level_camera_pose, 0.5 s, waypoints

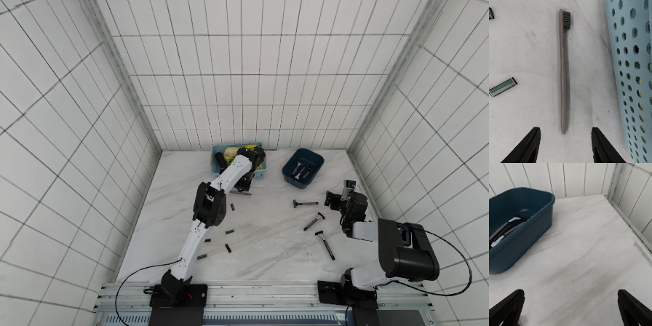R 428 809 503, 12 43 89, 99 4 -16, 92. L -24 817 559, -22 96 15, 19 -11 97, 47. Camera 892, -1 76 65, 100 1 0
R607702376512543589599504484092 L494704390478596515519489597047

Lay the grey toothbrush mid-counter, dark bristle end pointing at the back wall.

L493711391476596514518490598030
